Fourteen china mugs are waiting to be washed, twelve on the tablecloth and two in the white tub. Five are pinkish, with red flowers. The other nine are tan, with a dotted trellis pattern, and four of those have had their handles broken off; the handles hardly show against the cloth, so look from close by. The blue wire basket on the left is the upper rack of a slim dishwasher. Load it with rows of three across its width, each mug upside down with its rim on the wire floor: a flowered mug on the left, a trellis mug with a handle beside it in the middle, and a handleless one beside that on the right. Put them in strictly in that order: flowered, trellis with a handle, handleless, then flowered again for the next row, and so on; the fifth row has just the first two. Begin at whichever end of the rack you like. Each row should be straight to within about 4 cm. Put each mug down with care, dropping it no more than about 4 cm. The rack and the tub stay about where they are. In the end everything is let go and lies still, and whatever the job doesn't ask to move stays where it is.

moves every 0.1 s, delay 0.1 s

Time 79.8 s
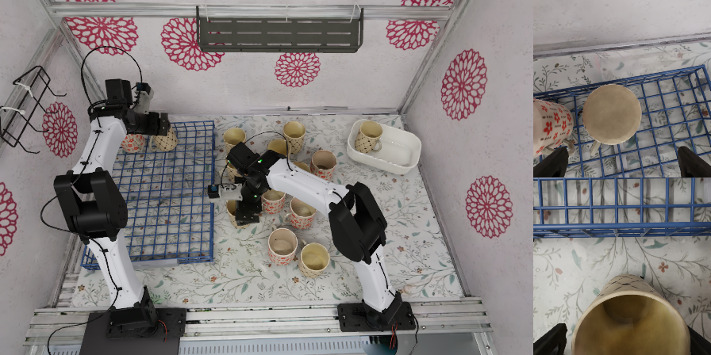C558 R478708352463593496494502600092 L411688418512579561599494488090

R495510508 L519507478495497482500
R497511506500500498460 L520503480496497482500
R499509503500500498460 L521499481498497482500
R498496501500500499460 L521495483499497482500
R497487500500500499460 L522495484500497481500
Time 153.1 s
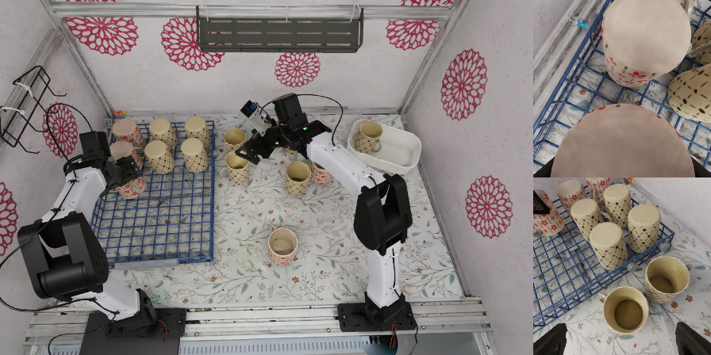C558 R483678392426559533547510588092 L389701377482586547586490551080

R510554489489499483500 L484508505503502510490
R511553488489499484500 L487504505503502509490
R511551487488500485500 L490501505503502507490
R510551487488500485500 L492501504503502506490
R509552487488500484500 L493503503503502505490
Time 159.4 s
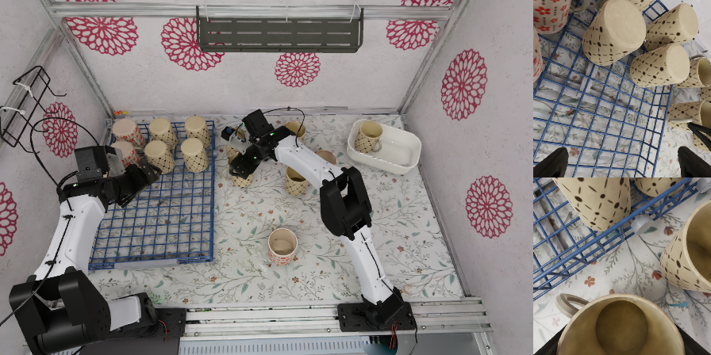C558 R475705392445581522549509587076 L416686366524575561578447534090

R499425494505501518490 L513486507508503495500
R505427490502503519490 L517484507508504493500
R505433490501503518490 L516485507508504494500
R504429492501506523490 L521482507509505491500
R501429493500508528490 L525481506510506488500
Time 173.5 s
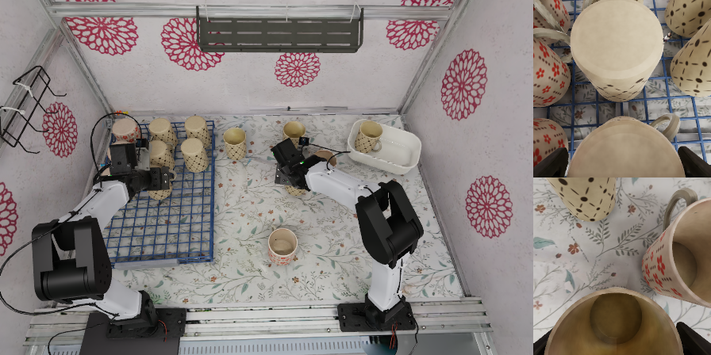C558 R525710384514583555598497481091 L411706381500579561600499500090

R497500504 L506470480495501496500
R497500504 L510472476494502493500
R497500503500499502460 L518486475493503486500
R497500502500499502460 L523497477492503482500
R499491504500499501460 L527502481492503479500
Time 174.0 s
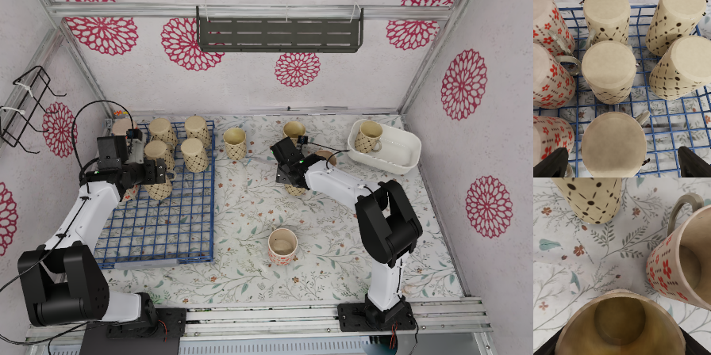C558 R524710385512583555598498482078 L414690378506576565600494498090

R500482507500500501460 L528501483493504477500
R497468506500500505460 L529500484494504477500
R495454505502500509490 L528499484494504477500
R495455503503500509490 L522503485494503482500
R492449500504501515490 L523505485493503481500
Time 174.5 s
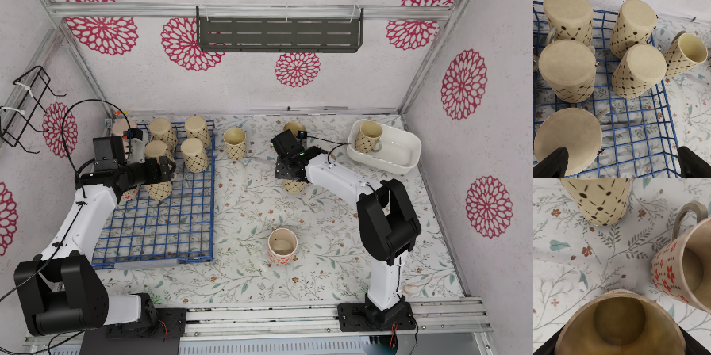C558 R522706386508585552599501483078 L424685376527571565595470493090

R489441497505501520490 L524504485494503480500
R490443498507502519490 L519504488495502484500
R487442500509502523490 L521501489496503483500
R483447501509502526490 L524498490497503481500
R480451500508502530490 L528497489497504478500
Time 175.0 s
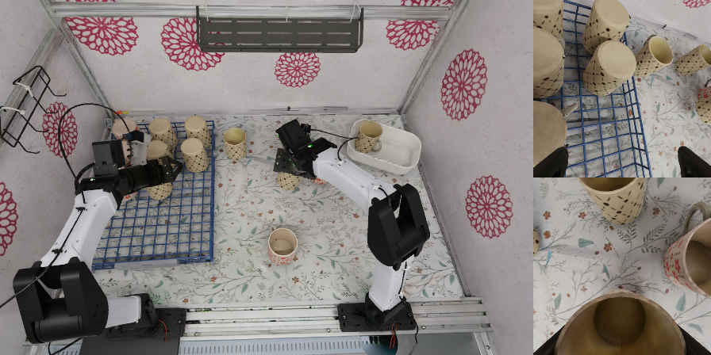C558 R519697384494587549597516483078 L431683374542564565587452491090

R478452499508502532490 L530496488497505477500
R477453497508502534490 L531494489497505477500
R476453497508501534490 L533493490498505476500
R474451498509501535490 L534492490498506476500
R473448499510501536490 L533491490498506476500
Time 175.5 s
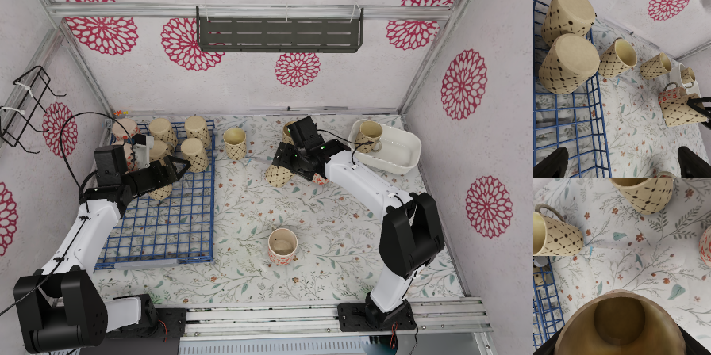C558 R513691382470582549587544480078 L440679371558549565572432487090

R472446499510501537490 L532490492499505476500
R472443499511500537490 L531489492499505476500
R472441500511500538490 L531488492500505477500
R473439500512500538490 L530486494500505477500
R473437500512500539490 L529485494501505477500
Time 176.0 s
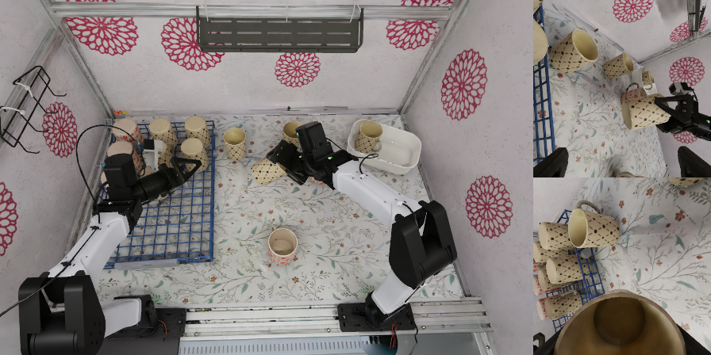C558 R506687380447569549567570476078 L451675368572530562550415483090

R473434499513500539490 L528484495501504477500
R473431499513499539490 L527485495501504477500
R474429498514499538490 L526488497500504478500
R480432498514499532490 L518494499499502483500
R482432496514498529490 L514495501498501486500
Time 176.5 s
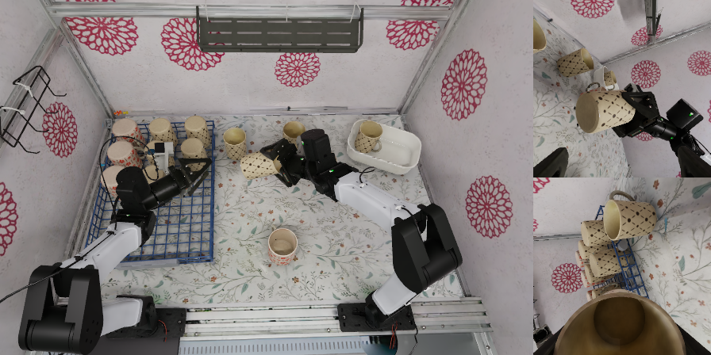C558 R499682380430549552540587472078 L462668365581506558524406477090

R483433494515498527490 L511495501499500488500
R483435493515497526490 L511499502498500489500
R485438492514497524490 L509505503497499491500
R488441492514497521490 L506507504496499493500
R489443492514497520490 L505507504496498494500
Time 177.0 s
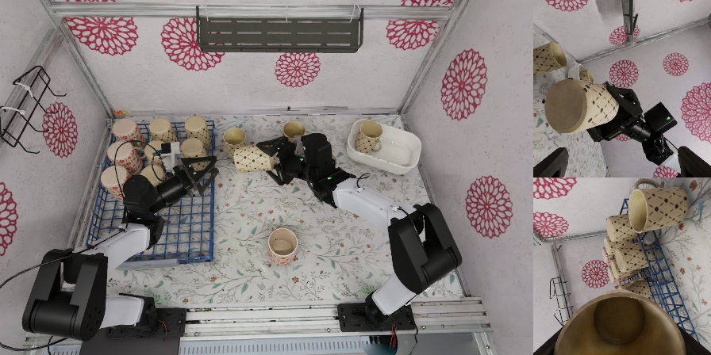C558 R495677380423534554522594473078 L467663364583493555509404473090

R490446491514497519490 L506508504496499494500
R489447490513497519490 L507510504495499493500
R490449491513498517490 L506513505495498495500
R493452491513498514490 L503513505495498497500
R495456492512498512490 L500513506495498499500
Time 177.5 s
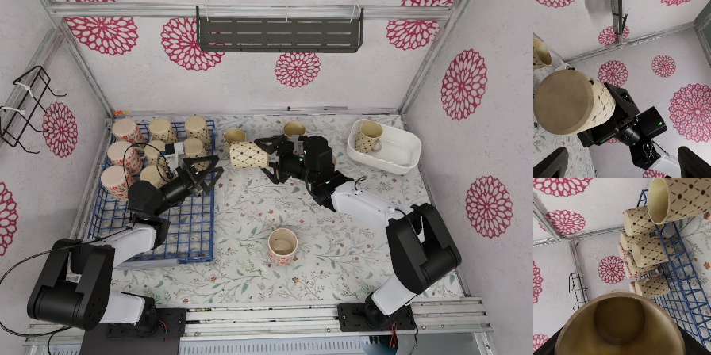C558 R492672379420524555511596475078 L470661363583485554501404471090

R498459493512498510490 L499514507494498500500
R498460493511498510490 L499517507494497500500
R498461493511498509490 L500518507493497501500
R498462494511498509490 L500516506494498501500
R498464495511498508490 L500511504496499501500
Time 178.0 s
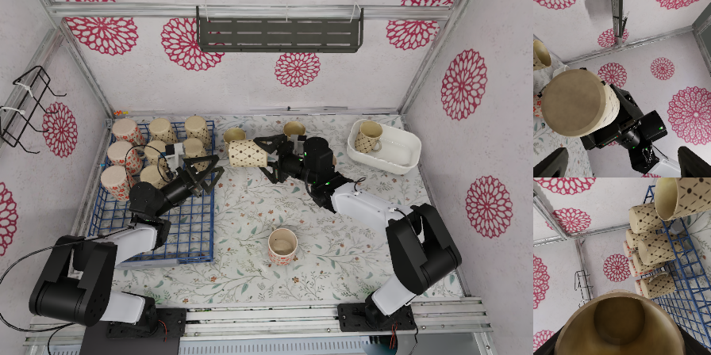C558 R492671379419521555508597475078 L469662364582484555500404472090

R498470496510499506490 L500507502
R499481498507500504490 L500506501
R500493500503500501490 L500503500
R501502502 L501502500
R501505502
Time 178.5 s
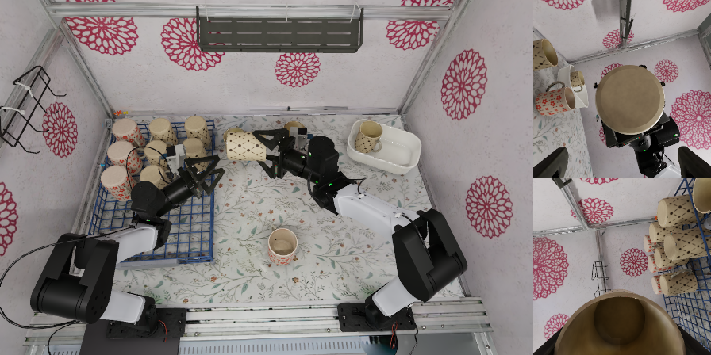C558 R491661377417509555501599486078 L469665365581487556501403476090

R501506503
R501506503
R501505502
R501505502 L507498502500499500500
R501505502 L514497505500498500500
R501505502 L522495509
R501504502 L524491513
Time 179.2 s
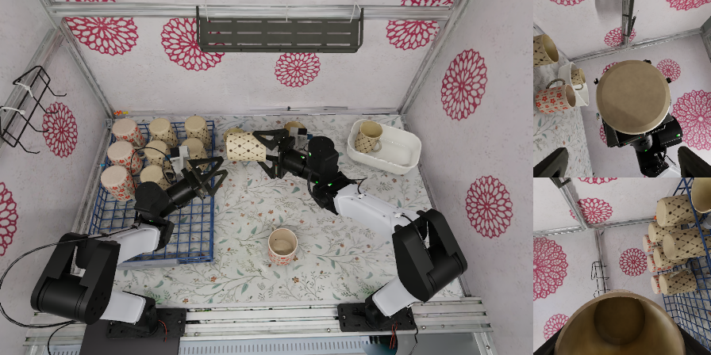C558 R491661377417509555501599485078 L473666364582488556501403478090

R500503502 L523487521502498500500
R500502502 L521486526
R500502502 L515486530502499500500
R500501502 L510487530
L504488525
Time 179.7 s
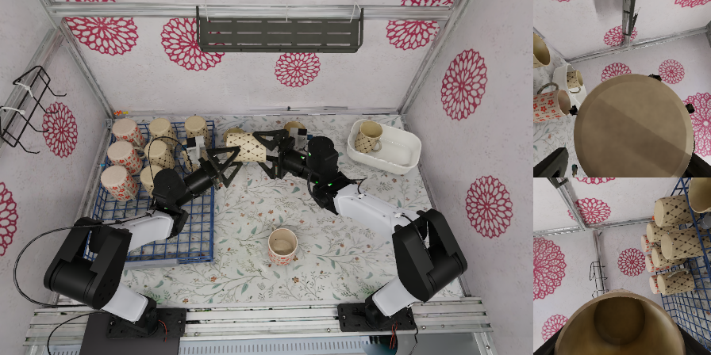C558 R491662377417510555502599485078 L482663372582488556502403478090

L501488520
L499490512
L498492508
L497493505
L497493505
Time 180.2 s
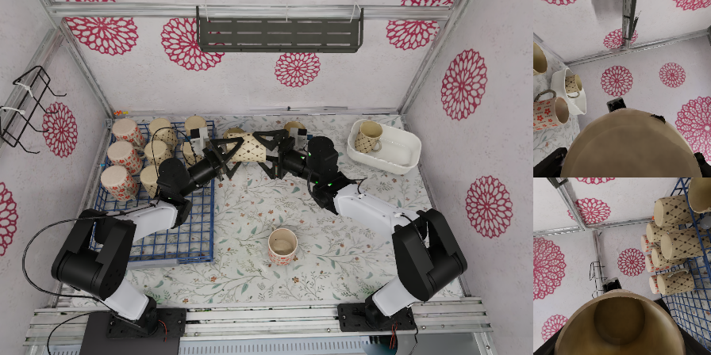C558 R491662377417510555502599485078 L484662377582489556502402478090

L497492505503500499460
L497492505503500499460
R500497500 L497494504502500500460
R500497500 L497494503502499499460
R508500490502498498514 L488497502503499504460
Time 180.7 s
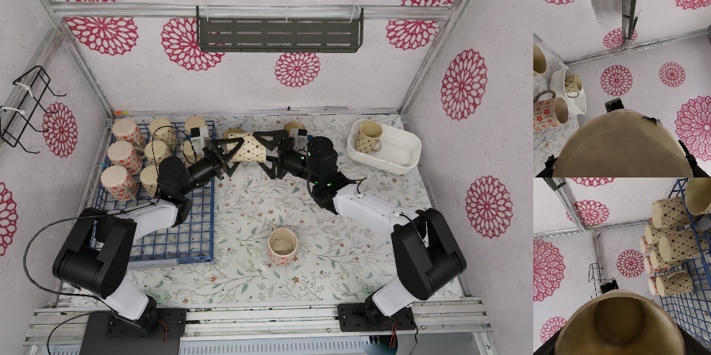C558 R491662377418511556502599484078 L484662377583489555502403478075

R516502480504496494514 L478500502503500508490
R524506468506494489513 L468504502504500515490
R532509461507493485500 L464503499505501519490
R528511465505494486500 L475498493506503517490
R517530467501492481500 L486491487509507518490
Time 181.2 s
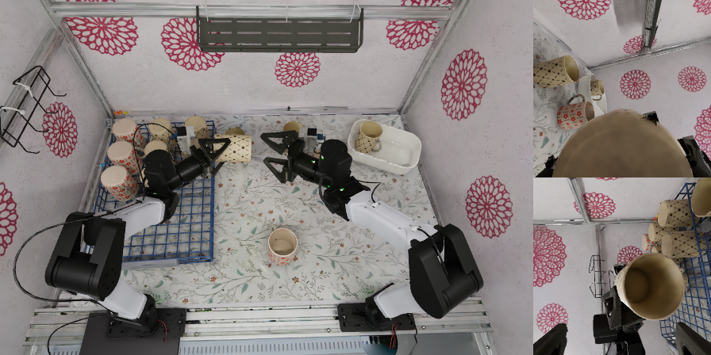C558 R497658372416509554507600494091 L473668381581501559514403482075

R509549469497491477500 L492487486511509521490
R507558468496491473500 L490487487512510524490
R509557466497490472500 L486490489512509526490
R510552464499490472500 L485495488511509527490
R511551464500490472500 L486500486509509527490
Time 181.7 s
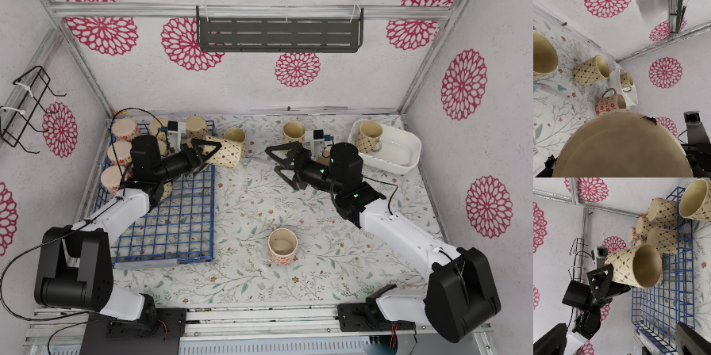C558 R502660363415520549528596510091 L464671381580524556542412478075

R510551463500490472500 L486501486508509527490
R510552462499490472500 L485500487509509527490
R511552462499491472500 L483499489509508528490
R513552463499491471500 L482500491509507528490
R514551463500492471500 L482502492508507528490
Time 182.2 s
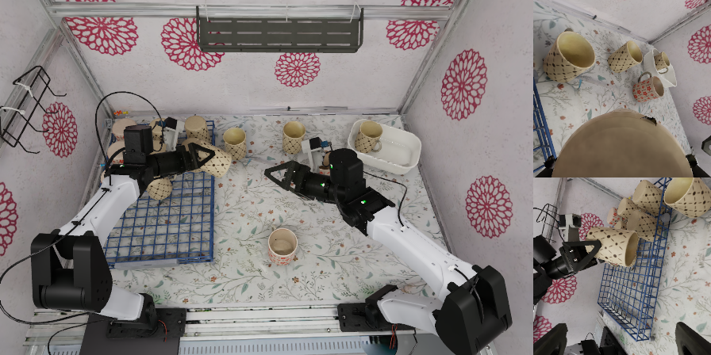C558 R503665353417535543548584525091 L457676379571548551567431471075

R515551463500492471500 L481505493508507528490
R516549463500492471500 L480506494507507528490
R518550463500492470500 L480507496506506528490
R519550463500492470500 L479507497506506528490
R521550463501493470500 L479507498506505528490
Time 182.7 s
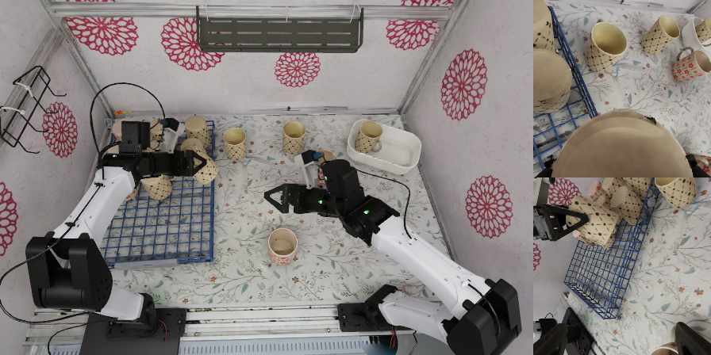C558 R505672344424550541564565540091 L448681377554568550584459464075

R522549464501493470500 L480507498506505528490
R523550464501493469500 L481506500506506528490
R524550465501494468500 L486514505506505524490
R526551465501494468500 L493522509506505521490
R527549467501495469500 L501529512505504513490
